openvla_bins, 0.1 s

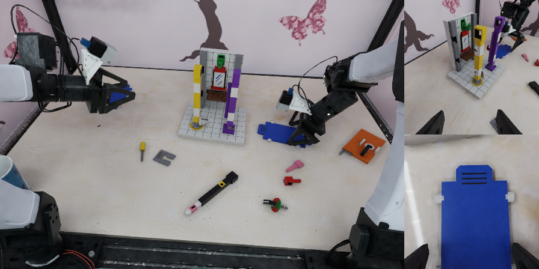R 271 -7 772, -51 51 69, 31 -64 70, 90. L -183 -108 616, 82 -8 57, 49 62 -61, 58. Camera 543, 3 -72 -69

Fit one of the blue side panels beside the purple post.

130 126 127 130 129 128 247 128 128 128 128 128 128 161
